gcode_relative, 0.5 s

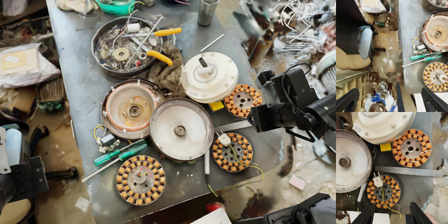R 293 -247 186, 40 11 -91, 1 -99 -12, 53. L 277 353 330, 51 2 -86, -2 -100 -4, 92. Camera 77 84 924, 37 -11 -92, -28 -96 0

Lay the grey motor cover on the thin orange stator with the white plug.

T1 G91 G1 X12.6 Y37.7 Z-41.6 A2.1 B0.1 C0.2 S31.6
